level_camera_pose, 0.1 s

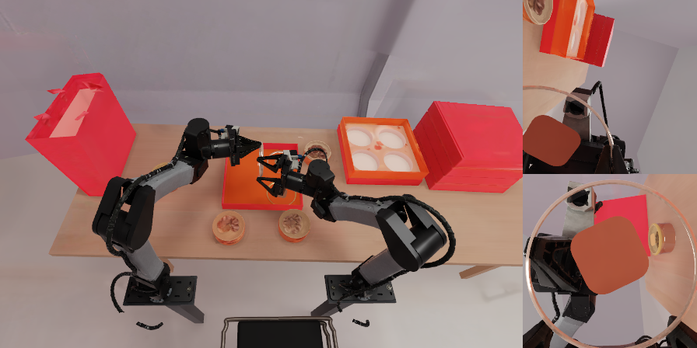R 16 688 479, -93 4 38, 0 100 -9, 93. L 6 644 543, 97 7 21, 1 -96 28, 3. Camera 909, 2 83 56, 100 -3 0
R504672370407504538500600491093 L501661386597507521501404528003

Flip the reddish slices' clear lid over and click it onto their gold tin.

R505673370408504538500599490093 L501661386597507521500404528000
